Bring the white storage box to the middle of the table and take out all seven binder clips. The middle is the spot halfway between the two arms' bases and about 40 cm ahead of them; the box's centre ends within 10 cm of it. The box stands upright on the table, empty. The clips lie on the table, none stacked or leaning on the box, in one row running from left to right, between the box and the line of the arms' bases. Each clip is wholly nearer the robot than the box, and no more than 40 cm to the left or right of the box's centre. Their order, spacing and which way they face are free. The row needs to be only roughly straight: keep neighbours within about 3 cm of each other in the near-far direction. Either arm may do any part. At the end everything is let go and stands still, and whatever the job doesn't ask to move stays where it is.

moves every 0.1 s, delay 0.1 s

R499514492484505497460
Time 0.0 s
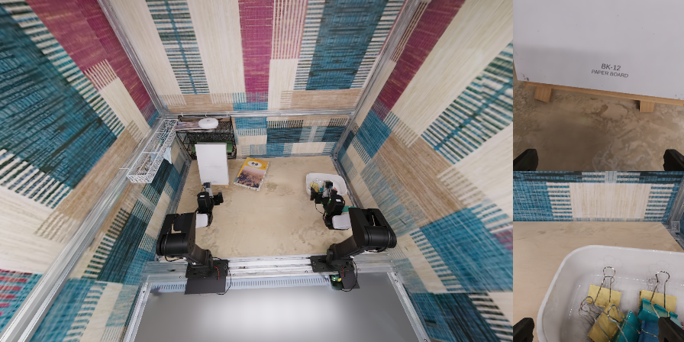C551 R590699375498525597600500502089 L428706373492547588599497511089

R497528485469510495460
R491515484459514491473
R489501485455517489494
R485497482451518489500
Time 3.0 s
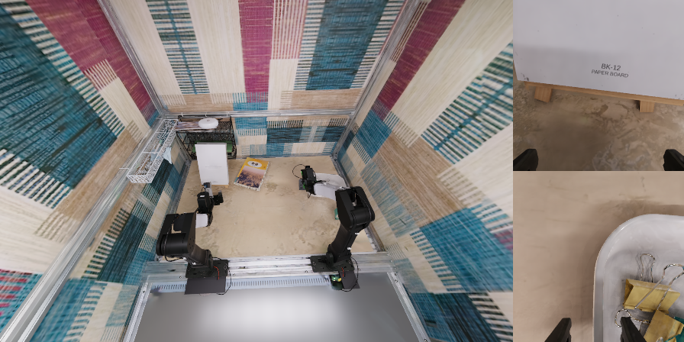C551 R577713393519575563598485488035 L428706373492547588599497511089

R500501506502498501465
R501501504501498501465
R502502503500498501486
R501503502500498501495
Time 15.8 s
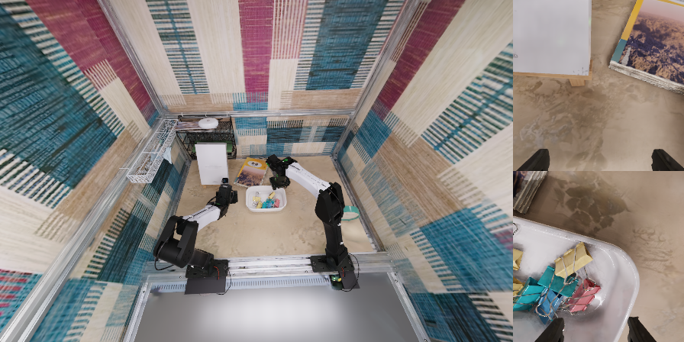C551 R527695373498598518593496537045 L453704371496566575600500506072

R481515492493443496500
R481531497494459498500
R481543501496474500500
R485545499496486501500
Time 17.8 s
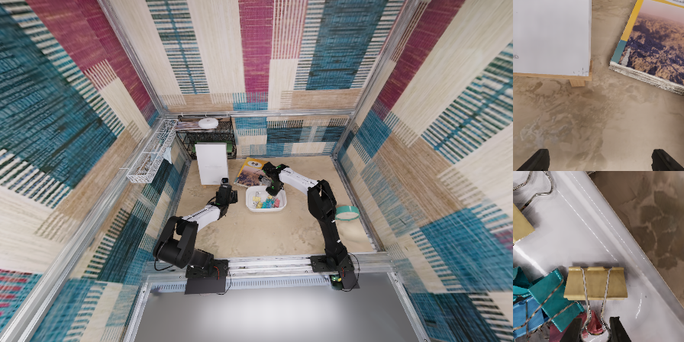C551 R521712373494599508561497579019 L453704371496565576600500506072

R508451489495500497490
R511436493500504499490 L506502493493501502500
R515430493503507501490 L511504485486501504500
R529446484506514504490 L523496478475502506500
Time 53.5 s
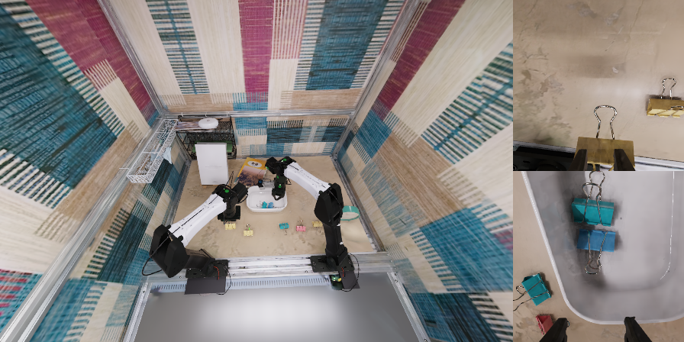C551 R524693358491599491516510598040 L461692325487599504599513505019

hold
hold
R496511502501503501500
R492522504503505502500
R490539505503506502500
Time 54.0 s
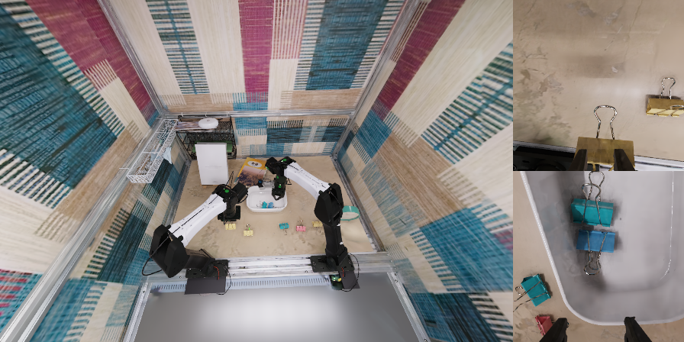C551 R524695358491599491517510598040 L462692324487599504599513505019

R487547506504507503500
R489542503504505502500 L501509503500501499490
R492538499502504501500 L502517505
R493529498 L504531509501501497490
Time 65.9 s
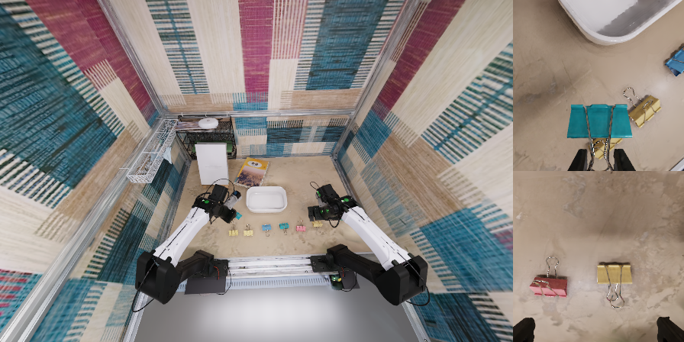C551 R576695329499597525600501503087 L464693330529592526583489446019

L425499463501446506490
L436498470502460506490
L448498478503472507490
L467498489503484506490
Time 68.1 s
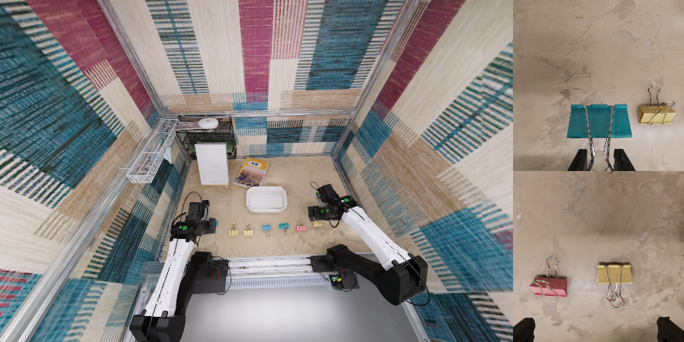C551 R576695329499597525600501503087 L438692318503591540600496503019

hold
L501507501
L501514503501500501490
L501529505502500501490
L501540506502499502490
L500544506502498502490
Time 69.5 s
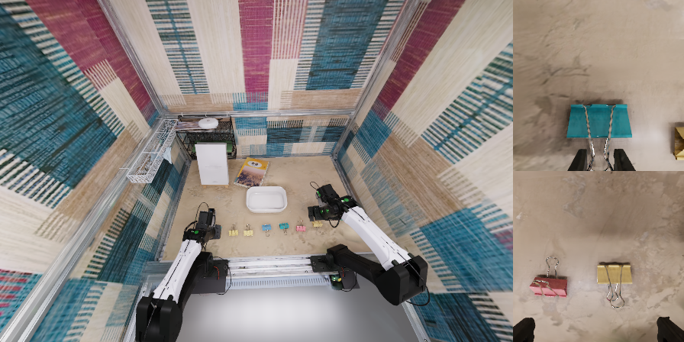C551 R576695329499597525600501503087 L439716319501592539600498503019

L499505497499499500515
L499506496499499500512
L499506495
L500505496
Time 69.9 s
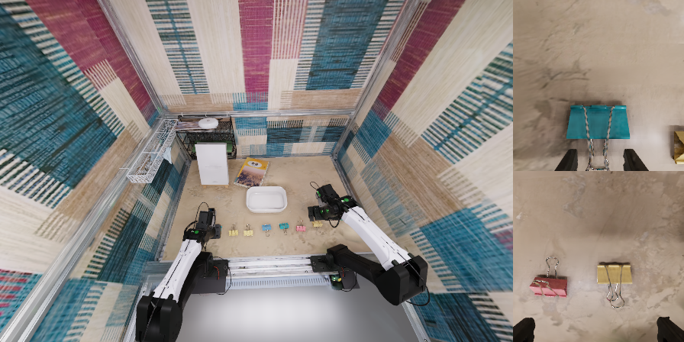C551 R576695329499597525600501503087 L439716319501592540600498503033

L500502497
hold
hold
L499494495497500501500
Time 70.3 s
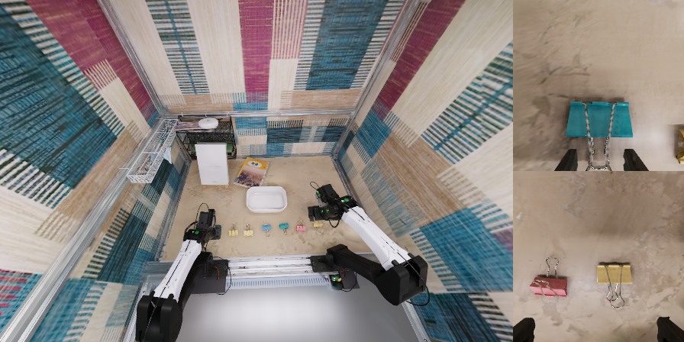C551 R576695329499597525600501503087 L438717318501592539600498504033

L498486491495500501500
L499468489491500501540
L500451491489500501540
L507445505489500501536
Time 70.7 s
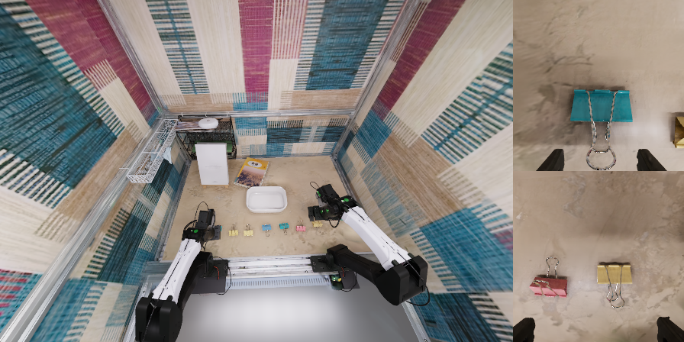C551 R576695329499597525600501503087 L438712317500594535600499504062

L513451514487499501515
L515470515488500501508
L513481515492499501500
L505491506496498501500
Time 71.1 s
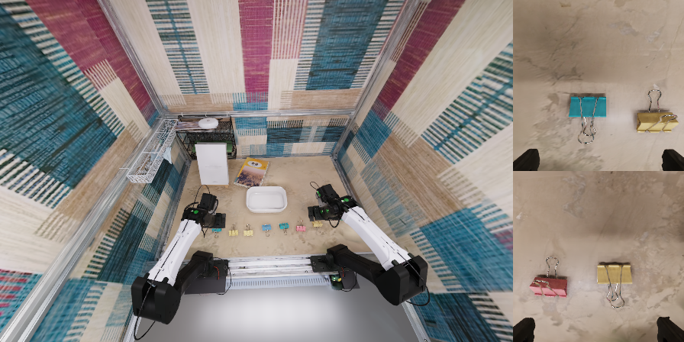C551 R576695329499597525600501503087 L442698323500597525600499503087

L502492502
L500494500
L500494500
L500494500
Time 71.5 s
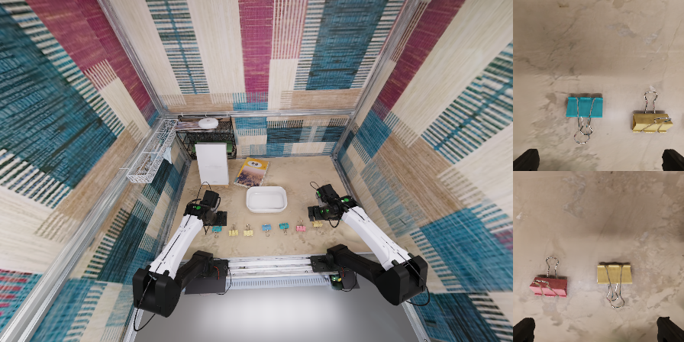C551 R576695329499597525600501503087 L443697324499597523600500504087

L500494501
L500495501
L500497500
hold
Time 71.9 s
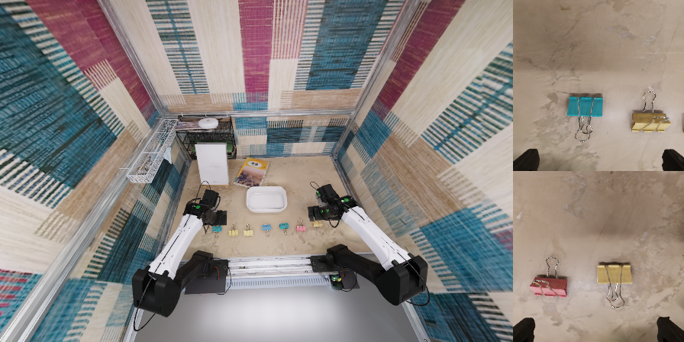C551 R576695329499597525600501503087 L443696325499597524600500505087

hold
hold
hold
hold
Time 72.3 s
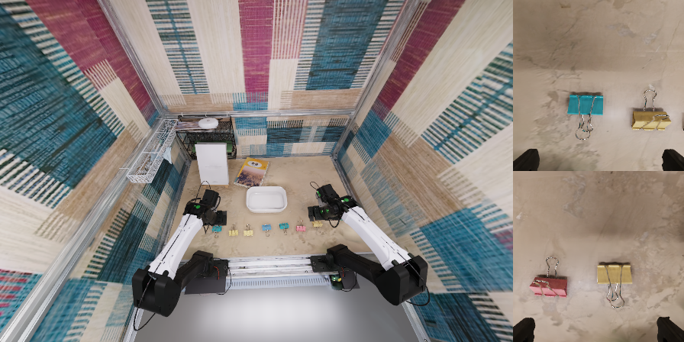C551 R576695329499597525600501503087 L443696324499597523600500505087

hold
hold
hold
hold
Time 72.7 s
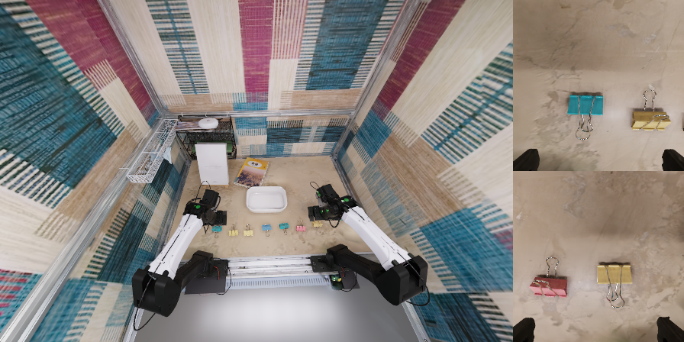C551 R576695329499597525600501503087 L443695324499597523600500505087

hold
hold
hold
hold
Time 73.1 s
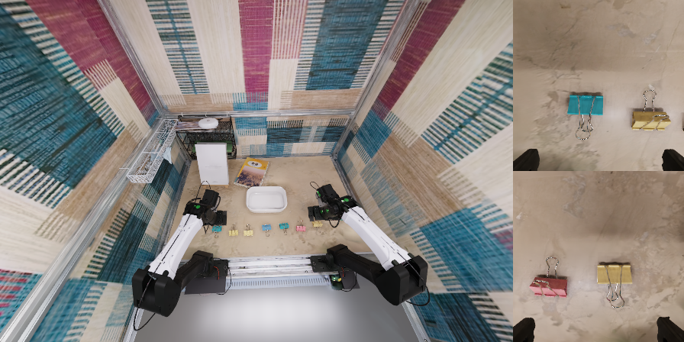C551 R576695329499597525600501503087 L443695324499597523600500505087

hold
hold
hold
hold
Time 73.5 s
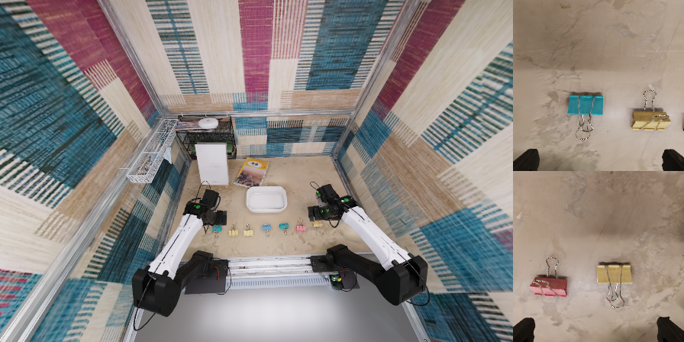C551 R576695329499597525600501503087 L443695324499597523600500505087

done
